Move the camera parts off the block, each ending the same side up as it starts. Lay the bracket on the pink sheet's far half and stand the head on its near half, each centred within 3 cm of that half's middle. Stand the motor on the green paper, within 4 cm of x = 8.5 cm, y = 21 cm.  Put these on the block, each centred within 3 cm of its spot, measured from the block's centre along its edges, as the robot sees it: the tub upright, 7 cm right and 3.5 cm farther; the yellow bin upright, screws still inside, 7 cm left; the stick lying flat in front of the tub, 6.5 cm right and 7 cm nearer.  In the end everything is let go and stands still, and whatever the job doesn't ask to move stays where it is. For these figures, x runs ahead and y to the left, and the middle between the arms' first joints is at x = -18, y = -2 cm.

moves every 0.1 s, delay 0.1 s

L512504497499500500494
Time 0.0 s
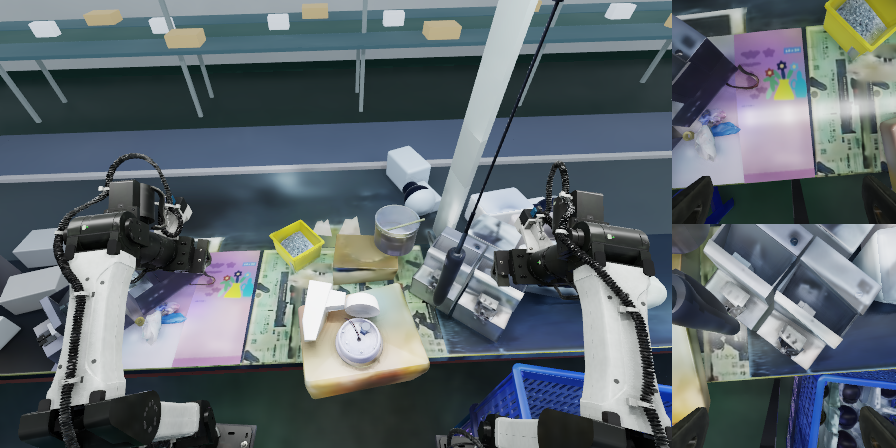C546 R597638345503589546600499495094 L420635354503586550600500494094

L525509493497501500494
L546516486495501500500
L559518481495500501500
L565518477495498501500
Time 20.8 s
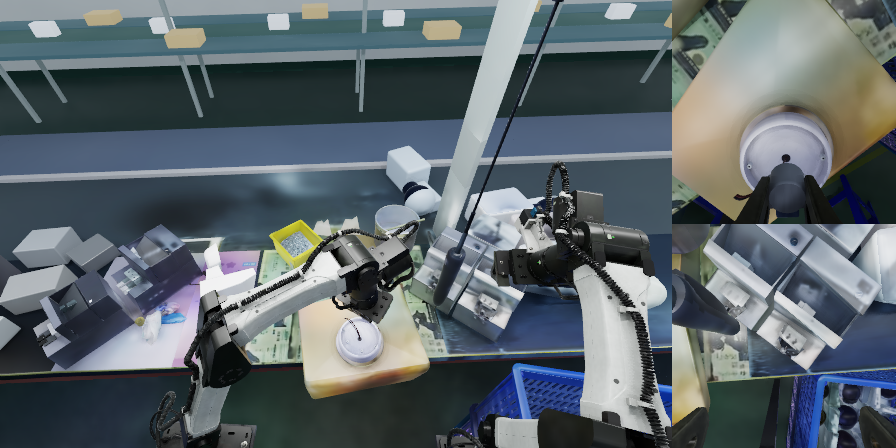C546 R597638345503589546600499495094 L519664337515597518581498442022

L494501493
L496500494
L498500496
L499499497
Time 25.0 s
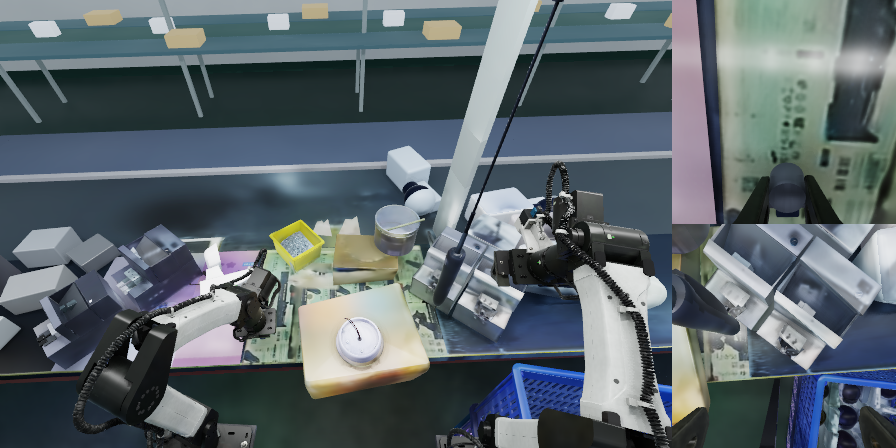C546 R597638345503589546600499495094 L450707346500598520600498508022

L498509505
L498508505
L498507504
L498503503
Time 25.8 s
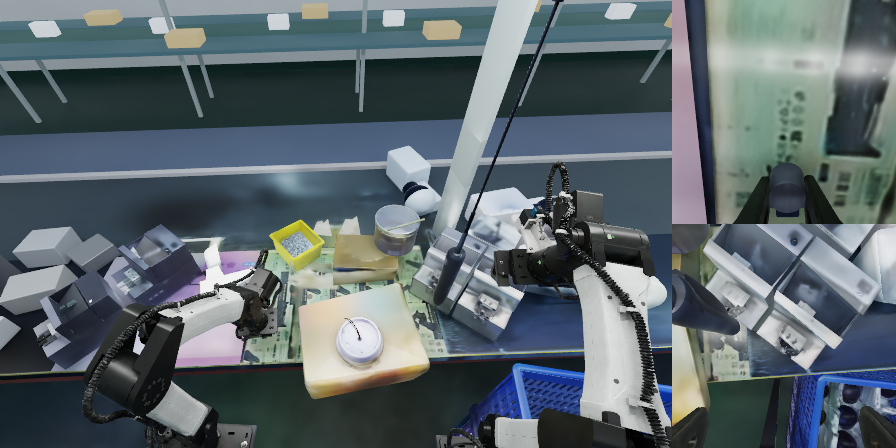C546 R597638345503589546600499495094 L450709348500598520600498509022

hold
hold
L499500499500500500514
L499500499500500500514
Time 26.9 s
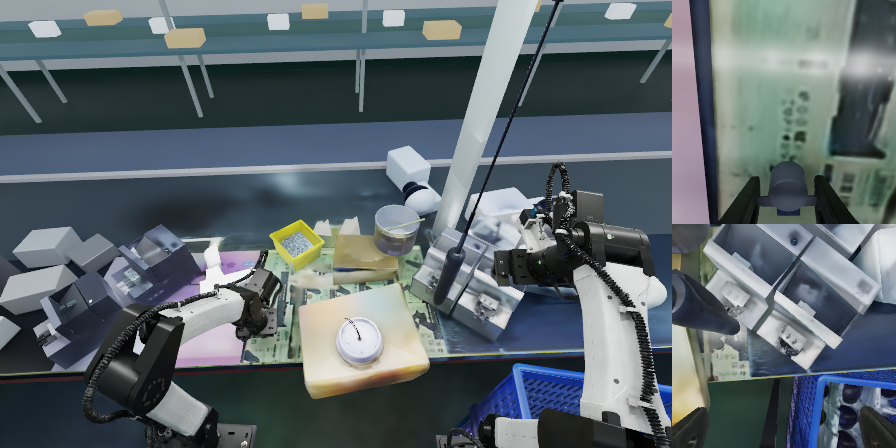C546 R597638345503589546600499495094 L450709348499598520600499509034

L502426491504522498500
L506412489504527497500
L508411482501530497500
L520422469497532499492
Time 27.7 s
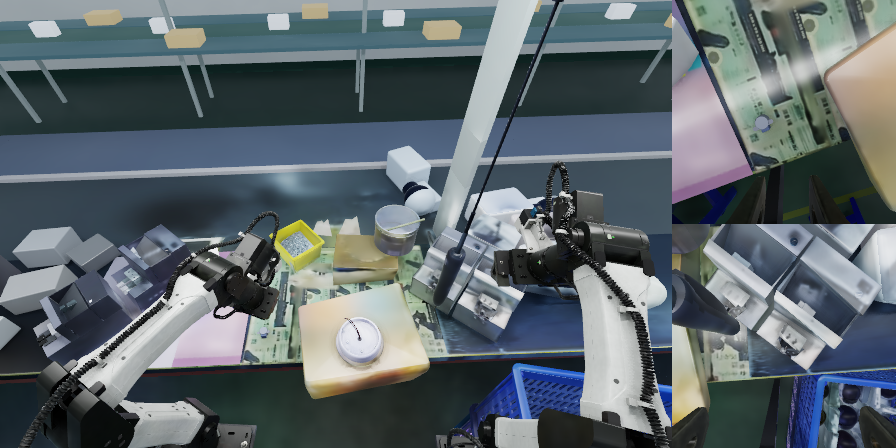C546 R597638345503589546600499495094 L462667342513594530592499461028

L574487463498527498500
L576496468499525498500
L578497473500524497500
L582493478503523495500
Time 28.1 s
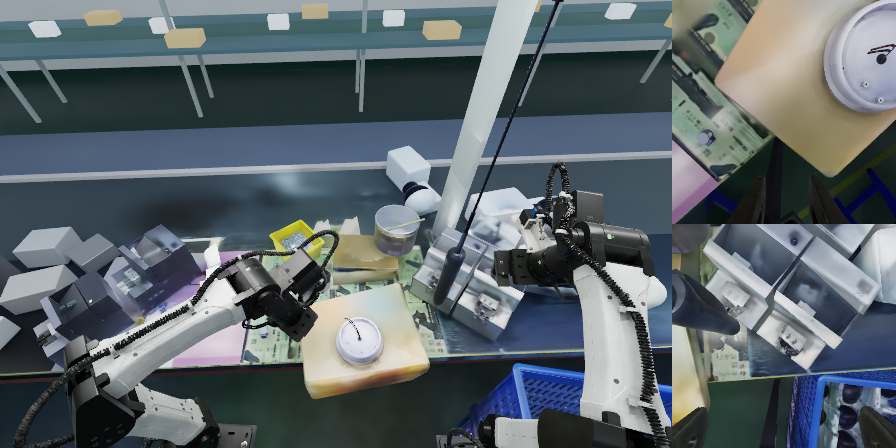C546 R597638345503589546600499495094 L485665329520595521574499433028

L586490481504524493500
L578499484502521496500
L569509486500518499500
L545516491497512504500
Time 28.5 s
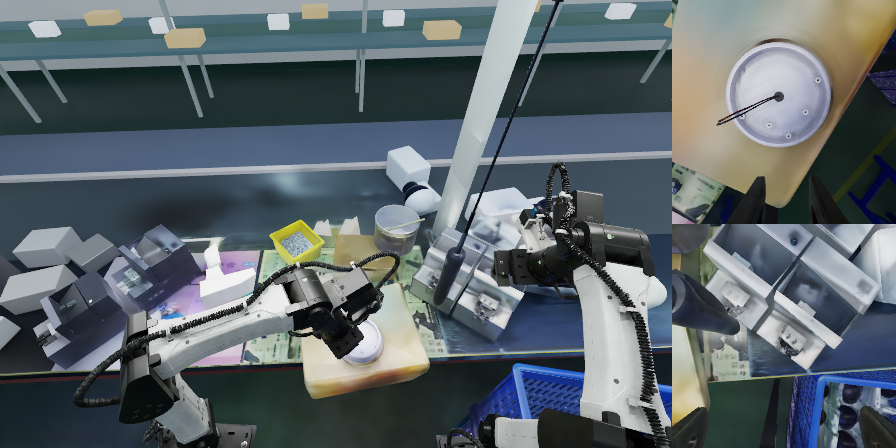C546 R597638345503589546600499495094 L509667322525595517557499418028

L527517494495508507500
L514507497496505504500
L507499495496504502500
L502495493497504501500
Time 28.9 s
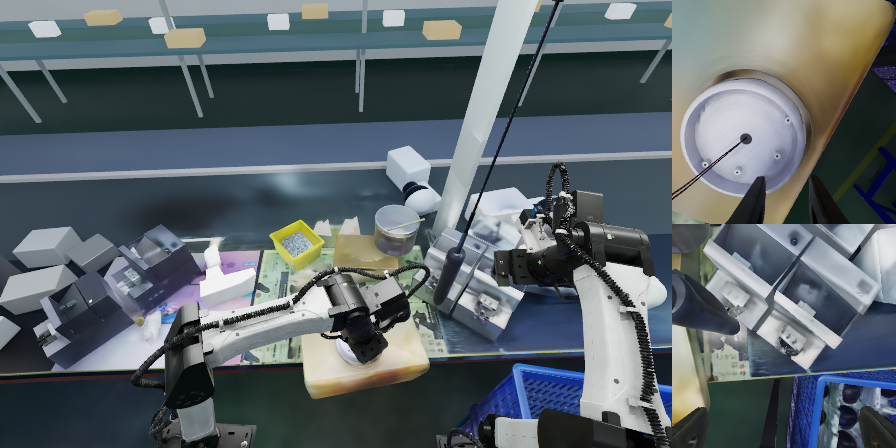C546 R597638345503589546600499495094 L518673322520597513552501415028

L502494494497504500500
L502495494497504500500
L502495494497504500500
L502497494497504500500
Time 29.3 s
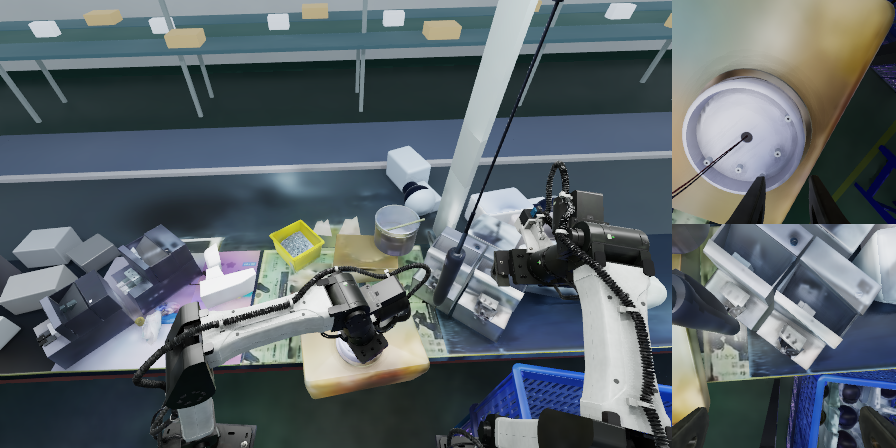C546 R597638345503589546600499495094 L518672322520597513552501414028

L501499495497503500500
L500502495
L500501497
hold
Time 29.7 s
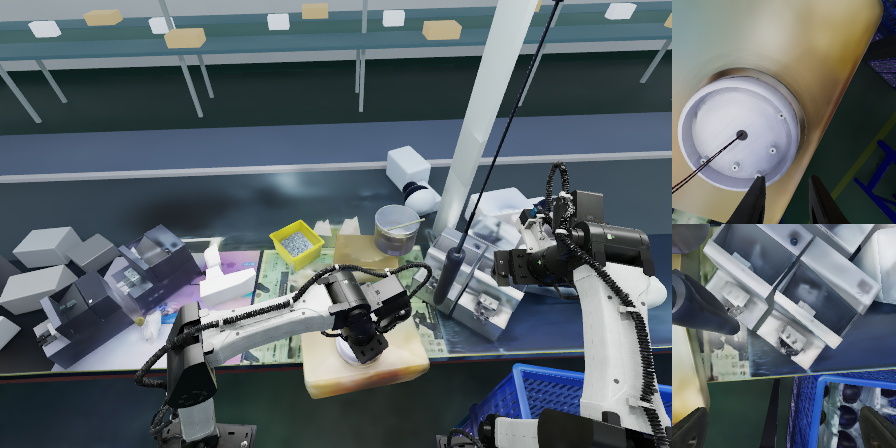C546 R597638345503589546600499495094 L518672320520597511549499413028

hold
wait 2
L503509501
L505519502
L507529502
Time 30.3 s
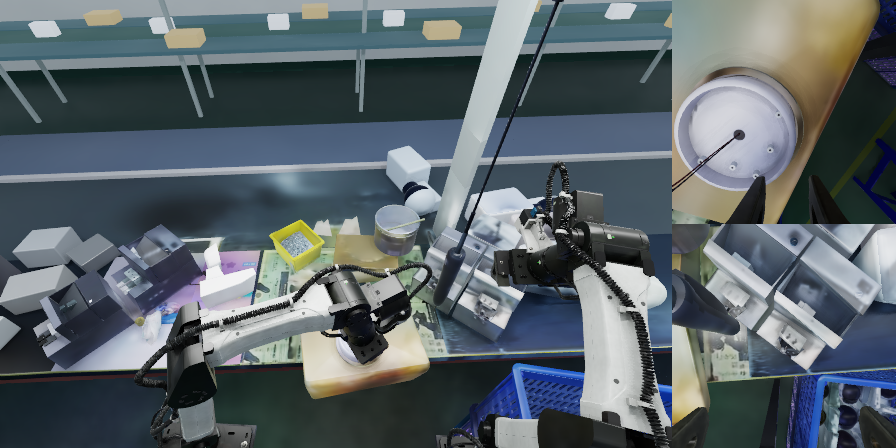C546 R597638345503589546600499495094 L518672320520597510549499413028

L509536503
L511532503
L512525503
L510514503502499497500
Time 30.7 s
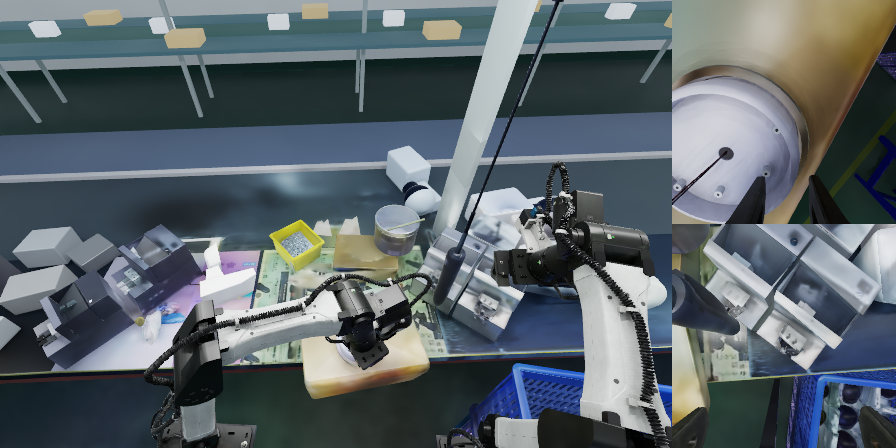C546 R597638345503589546600499495094 L518680320517598508549499413028

L508509502502499497500
L505507502
L504507502
L502507501
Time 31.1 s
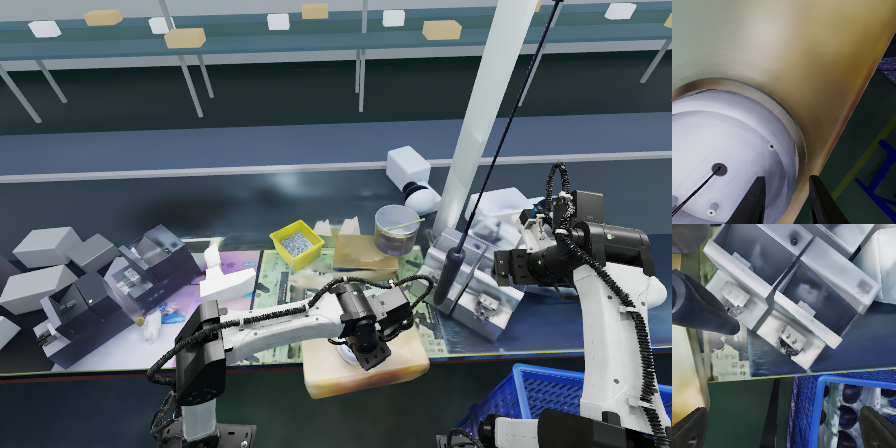C546 R597638345503589546600499495094 L520682321519598509549499413028

L502507501
L502505501
L502502502
L501501502501499499472
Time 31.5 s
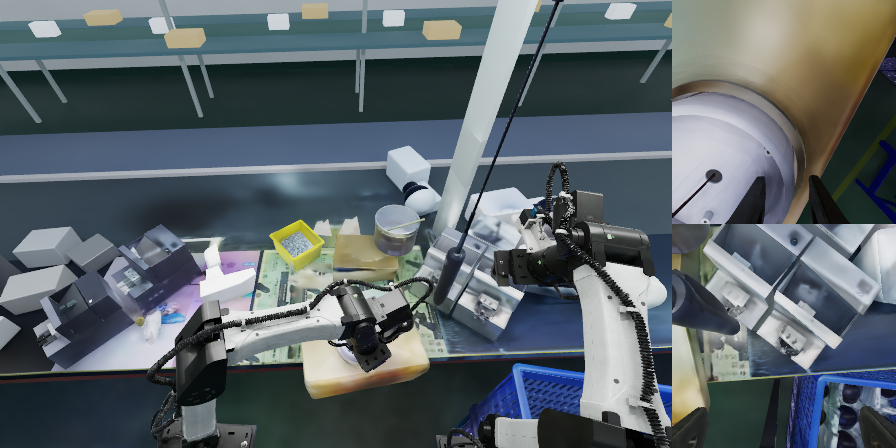C546 R597638345503589546600499495094 L520683320520598509548499412028

L500501501500499500472
L499500501500499500491
L499500501500499501493
L499500501500499501493
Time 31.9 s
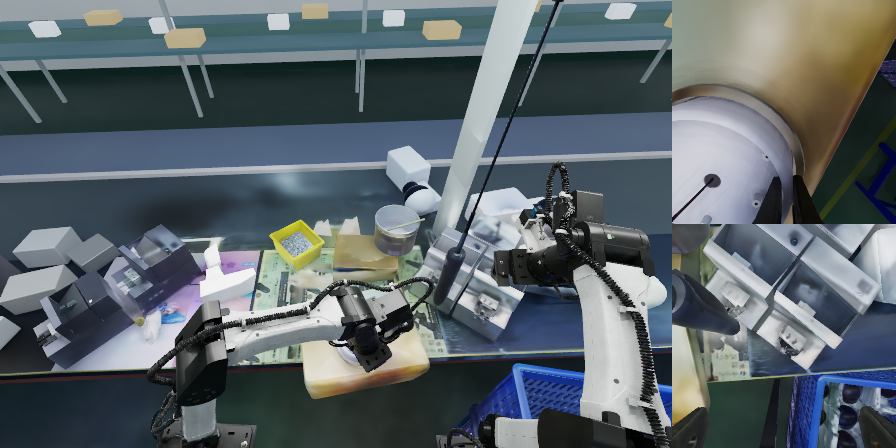C546 R597638345503589546600499495094 L521684320520597509549498413007

L499500501500500501493
L499493501
L499485501
L499475501
L500465501
L499468501
L497477500
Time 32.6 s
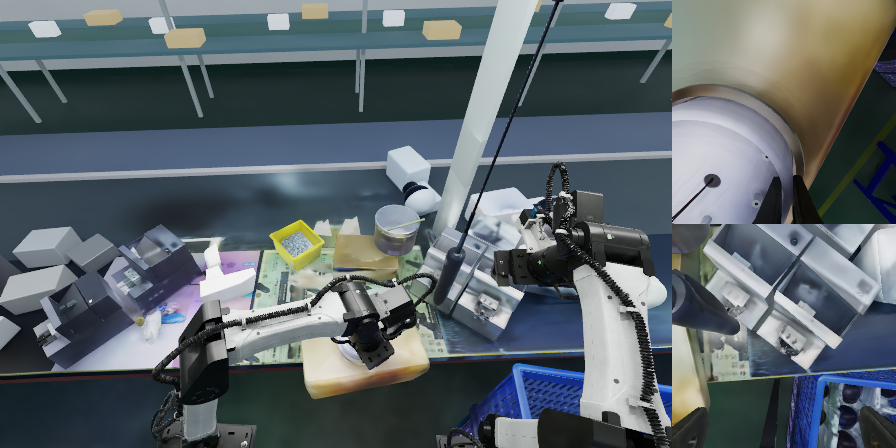C546 R597638345503589546600499495094 L522680321520598509549498413007

L495487499
L495489499
L497488500
L499488501
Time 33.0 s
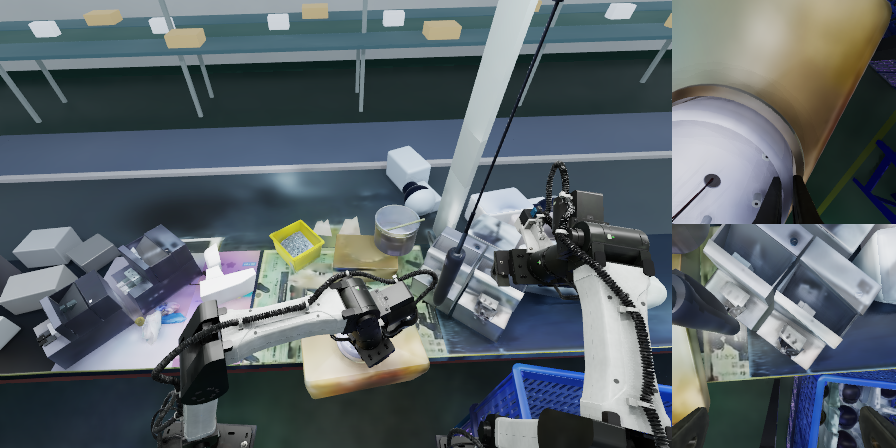C546 R597638345503589546600499495094 L521678321519598509549498413007

L500488501
L500491501
L499494501
L499496500
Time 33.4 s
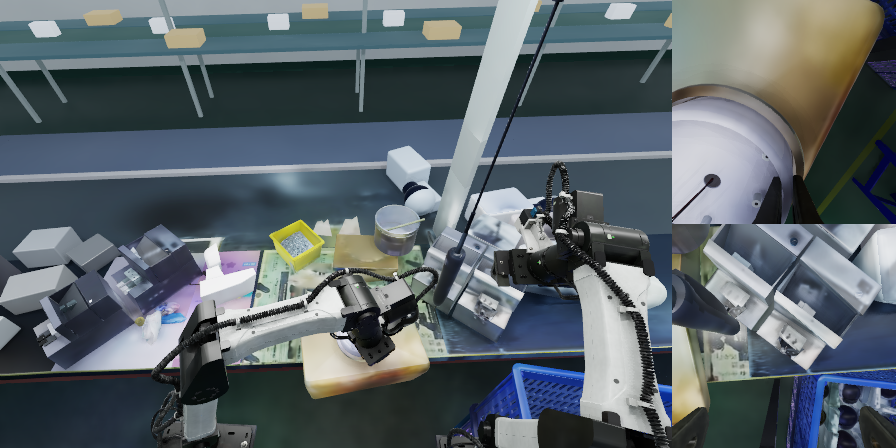C546 R597638345503589546600499495094 L521676321519598509549498413007

L499496501
L500496501
L501496501
L501496501
L501496501
L500497501
L500497501
L500498501
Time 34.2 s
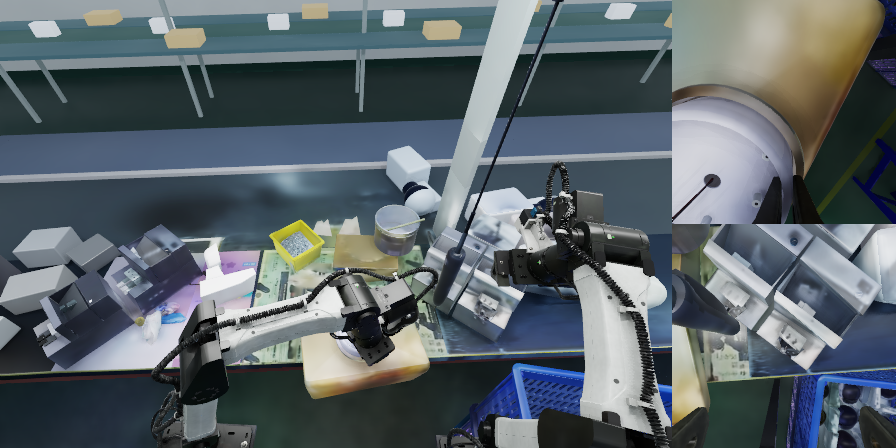C546 R597638345503589546600499495094 L521676321519598509549499413007

L500498500
L500498500
L499498500
hold
hold
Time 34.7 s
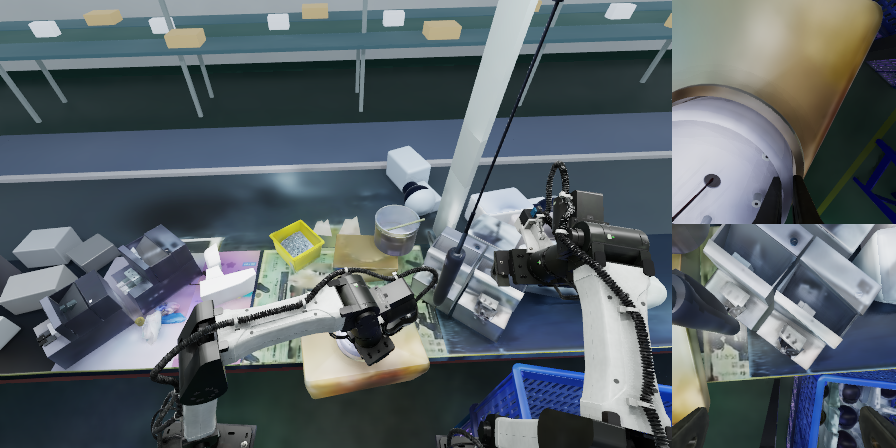C546 R597638345503589546600499495094 L521675321519598509549499413007

hold
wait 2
L486501503500496500493
L473501507500493500493
L449501511500487500493
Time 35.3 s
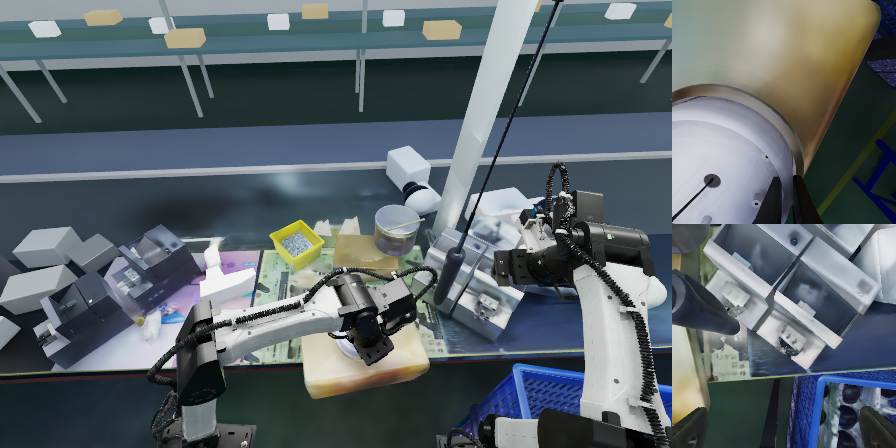C546 R597638345503589546600499495094 L521675320520598509549498413007

L434500520501481499493
L426501524501477499493
L426501525501476499493
L427504524501477499493
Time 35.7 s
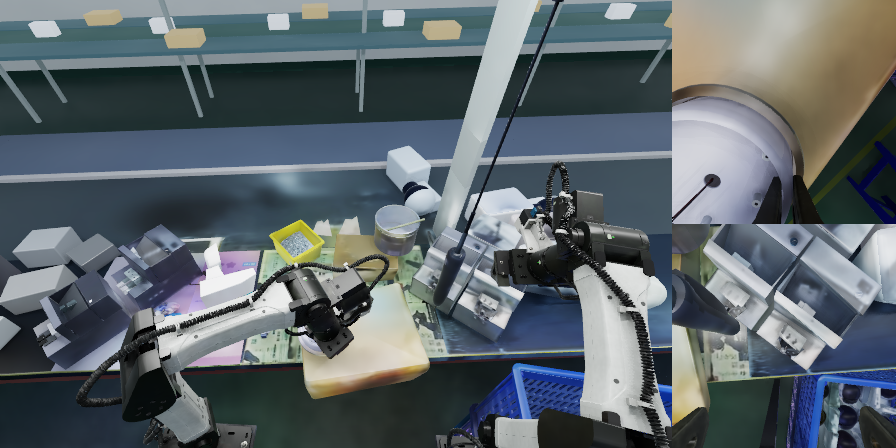C546 R597638345503589546600499495094 L497673324517598512563499422007

L425506523500477500493
L423507522499478501493
L423507520499479501493
L422508516497481502493
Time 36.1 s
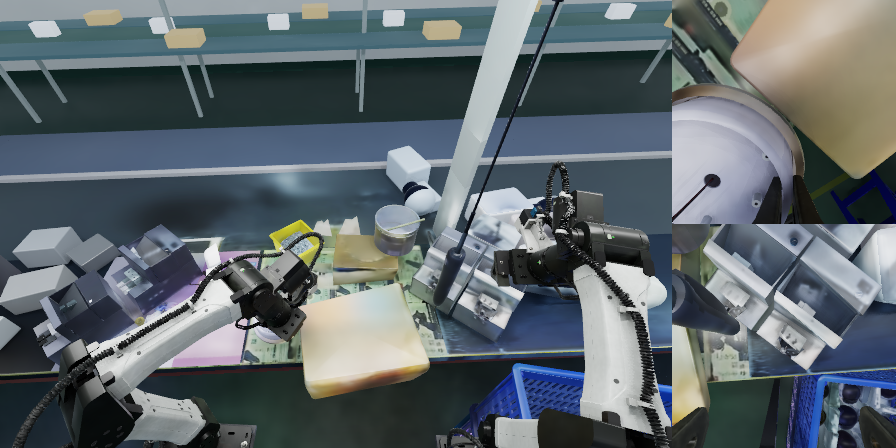C546 R597638345503589546600499495094 L471671333516597520582499443007

L422509513495483502493
L424512512494484501493
L426516512494486500493
L434529511494487498493
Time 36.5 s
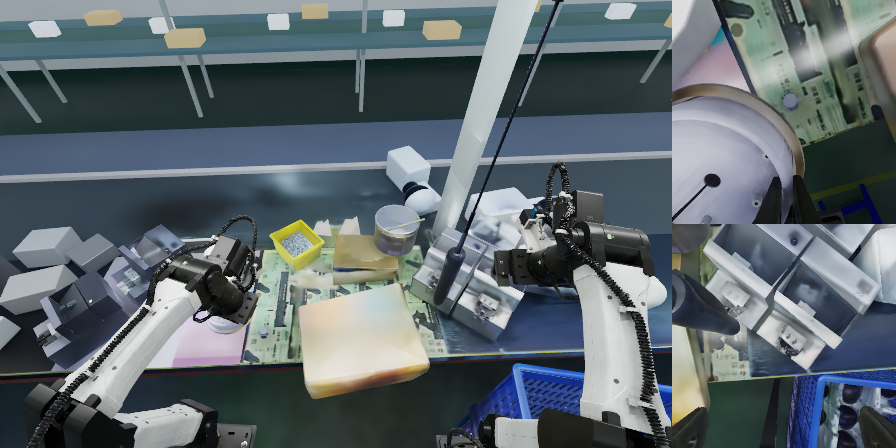C546 R597638345503589546600499495094 L443670341506597525595502468007

L441540513495488497493
L468561515497489496493
L489577519499489495493
L504573519501494495493
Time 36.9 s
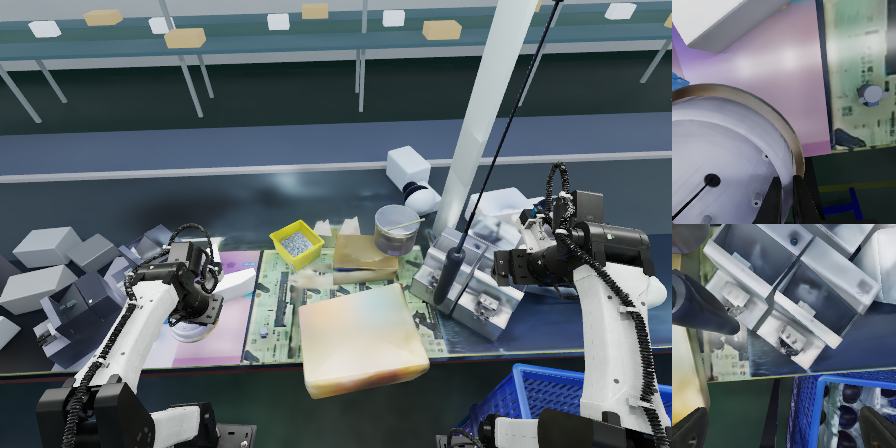C546 R597638345503589546600499495094 L423678342500598521599503486007

L506560520504495496493
L505539522507497496493
L506529520506497496493
L506520514504498496493
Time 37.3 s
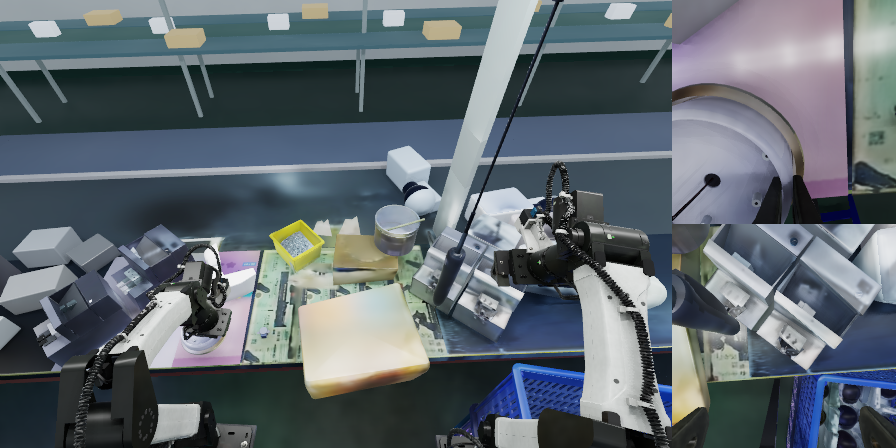C546 R597638345503589546600499495094 L423698343500598519599502489007

L506515509502498496493
L507513505500498496493
L507513503499498496493
L507513502499499496493
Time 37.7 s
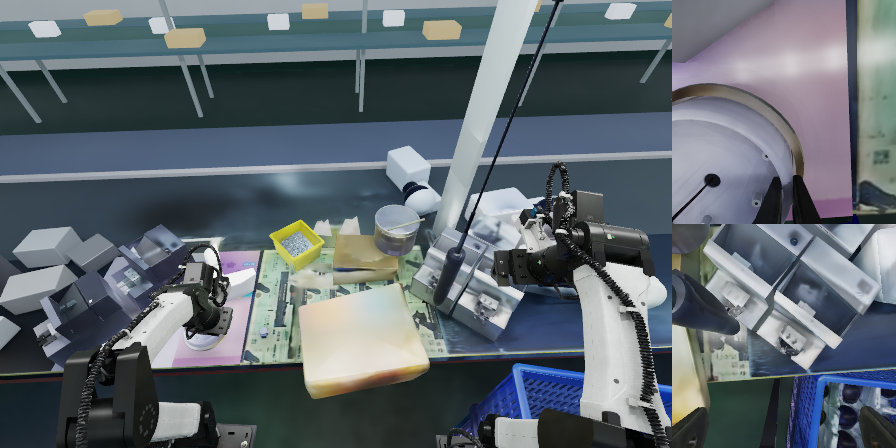C546 R597638345503589546600499495094 L423699346500597523599502490007

L507513501499499496493
L507511500498499496493
L505506501499499497493
L503503502
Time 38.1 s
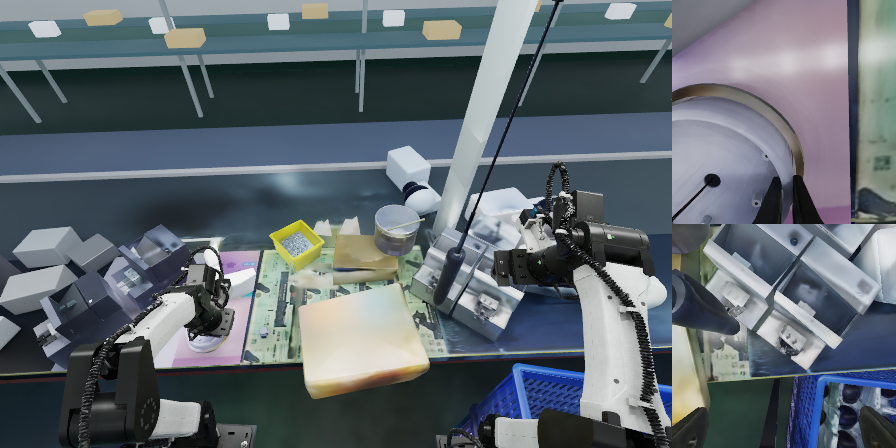C546 R597638345503589546600499495094 L424702346502598522600500491007

L502500501
hold
hold
hold
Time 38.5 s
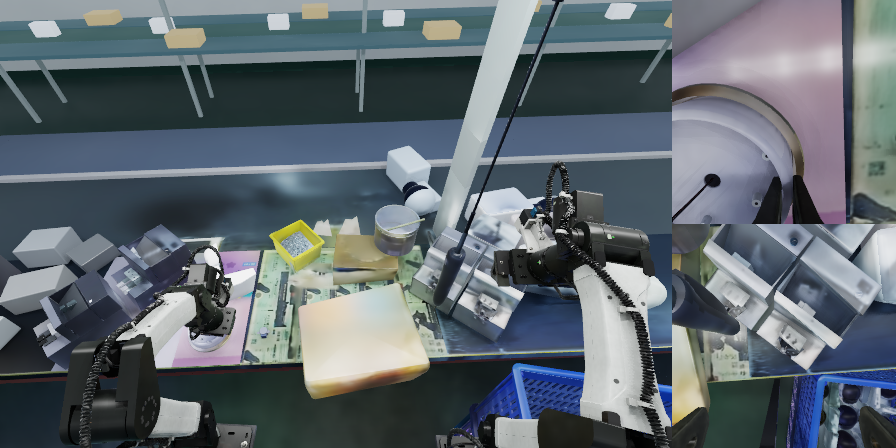C546 R597638345503589546600499495094 L424703346503597522600499491007

L499501498
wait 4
L499500499500501500516
L499500499500501500516
L499500499500500500513
hold
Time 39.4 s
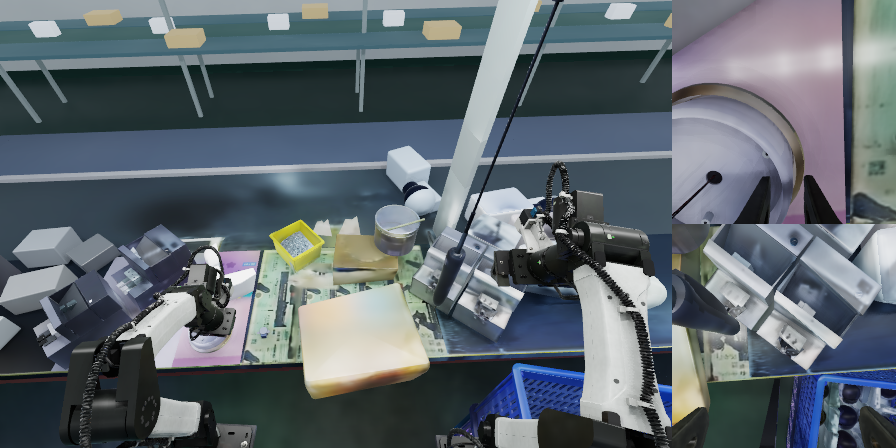C546 R597638345503589546600499495094 L424703346503597522600499491021

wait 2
R492504491501495500500 L500487499501498500500
R484508482501490500500 L501475500502495500500
R466514466502479501500 L501450500504489499500
R450515456505470501500 L500428502506483498500
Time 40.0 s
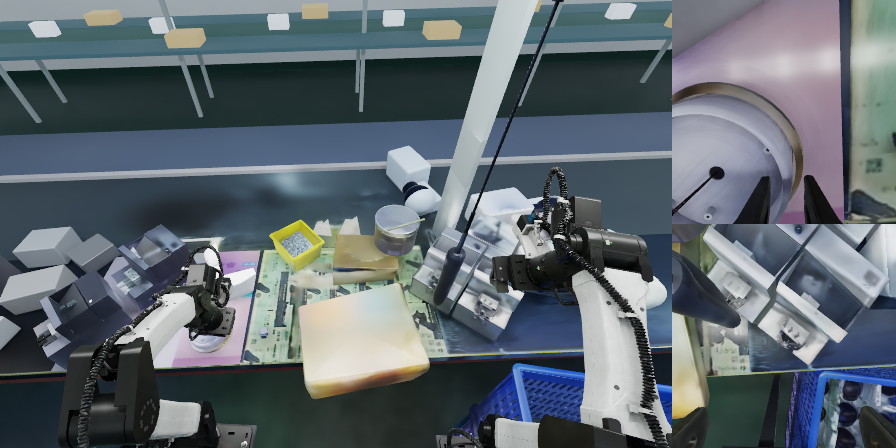C546 R595641342502590544600499499094 L424700346503597524600499493022

R432515463506470502500 L506417511506479498500
R422514475506474502500 L513420514504476498500
R419512498504483503460 L524444527501475498520
R425512515503495503460 L529468538499472498520
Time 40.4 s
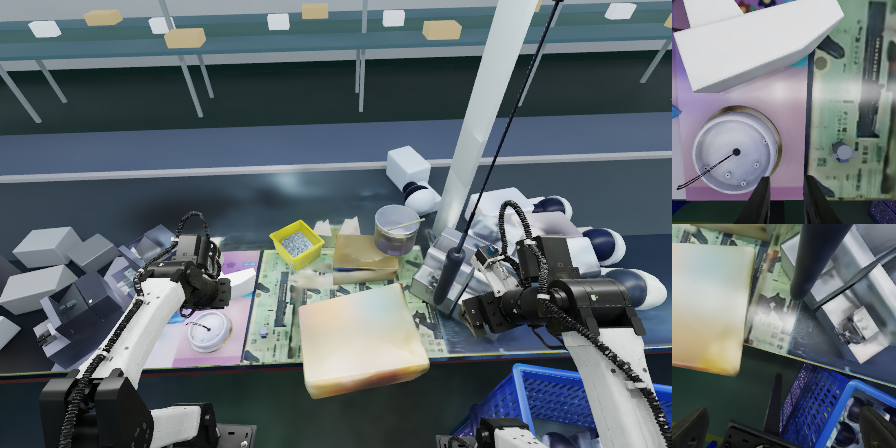C546 R572646328484588545594499534085 L429674355503593538600494507026

R431509532503504502463 L533492549498471499511
R432510543504507502485 L533501557501469499500
R442507559505507503492 L533500563505468500500
R448499572507505504500 L533497569508468500500
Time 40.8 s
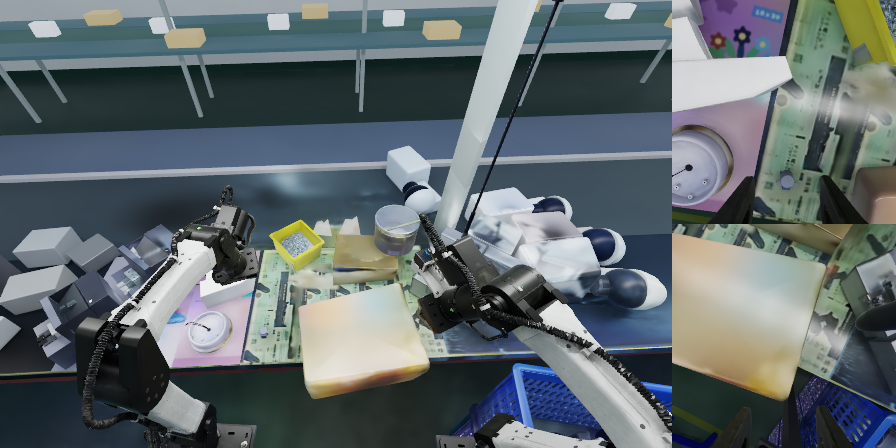C546 R550651332479589541590501545040 L441671368500594535597491523041

R463487584510503506500 L534497574510469500500
R474486591510500506500 L533499574511469500500
R486490592508497505500 L523514565505473503500
R490493589507493505500 L513528554498477505500
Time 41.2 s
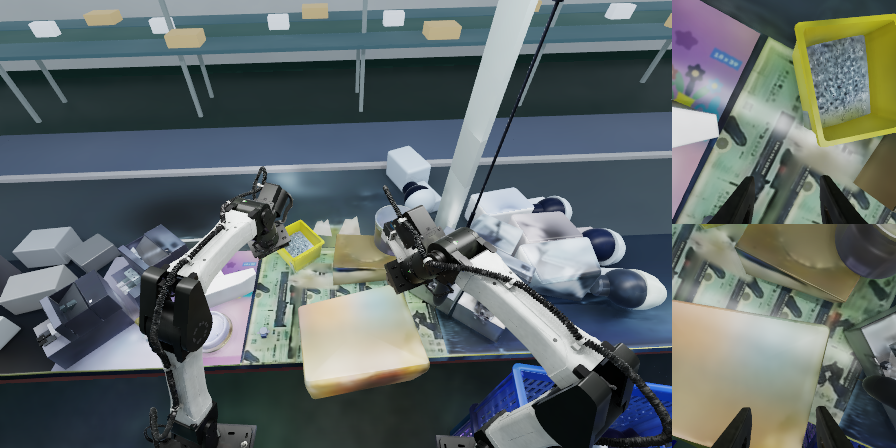C546 R536654358480588543591501540040 L458672395493590542587485547041

R496495585506490504500 L498535533492483507500
R503496583505489504500 L489535516489489508500
R506505576504488503500 L485522500490492507500
R507516567502488502500 L487508496494495506500
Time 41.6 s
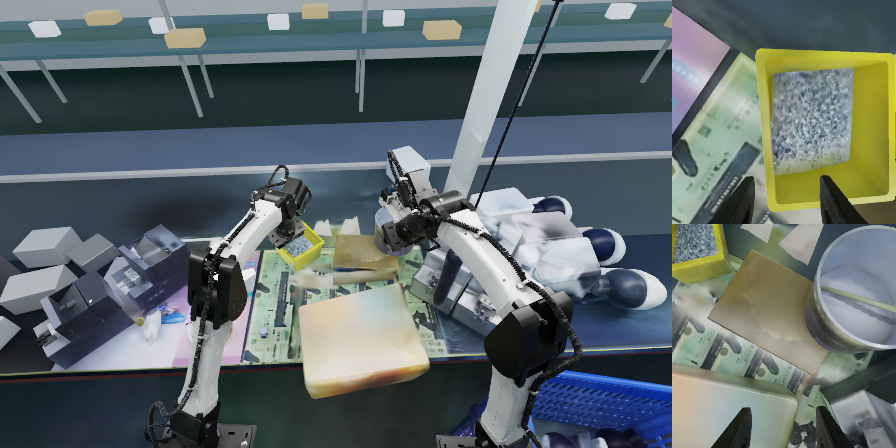C546 R538653388476584548590502543040 L463682408487592537581488558041

R499526542499489501500 L488502496497495506500
R491528525498490501500 L488502497498495505500
R490519508499493501500 L488501498499495505500
R490506505501494502500 L489501499499496505500
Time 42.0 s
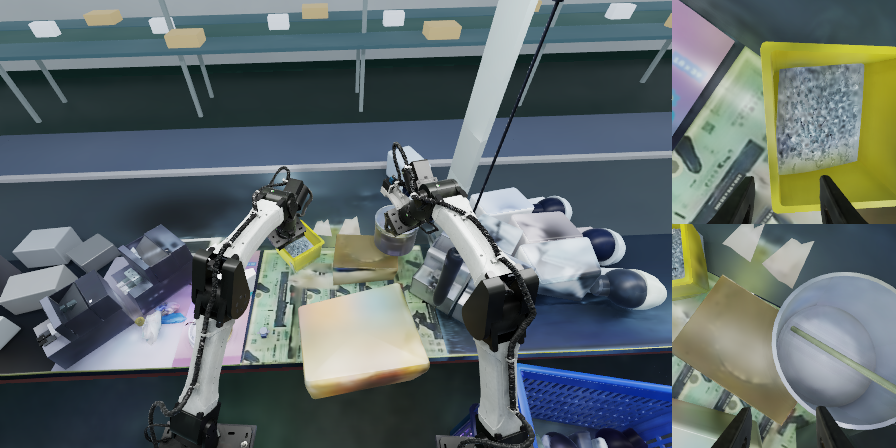C546 R540661403473585545587502548040 L462683407486593534580491559041

R492500504502496502500 L490501499499496505500
R493501503501496502500 L492502500499497503500
R493501503501497501500 L494505500499498502500
R494501504501497501500 L496504499
